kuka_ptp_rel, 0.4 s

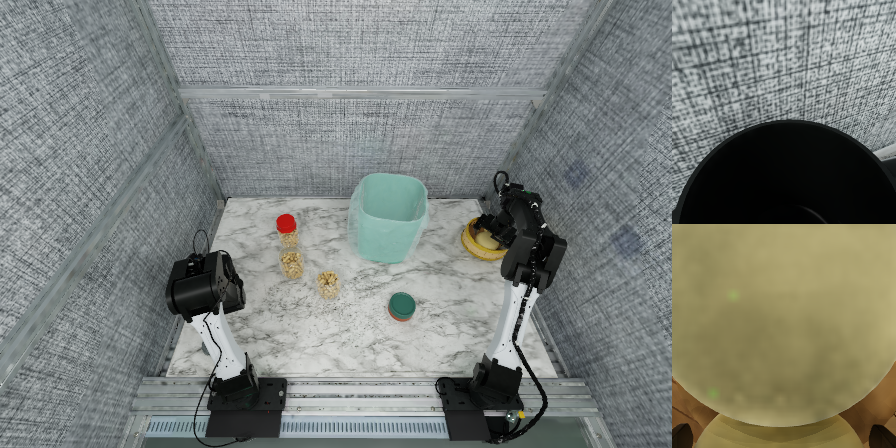R joints -21 144 130 -68 -1 23, 486 -490 54, 14 -5 -99, -69 -72 -6, 89. L joints 18 115 31 62 -46 -15, 339 544 66, 40 88 -26, 91 -41 -2, 93. Camera -121 71 876, 64 0 -77, 0 -100 0

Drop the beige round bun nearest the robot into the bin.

R: GRIP(89.0)
L: PTP_REL {A1 0.02, A2 0.12, A3 0.10, A4 0.04, A5 0.08, A6 0.03}
L: GRIP(93.6)
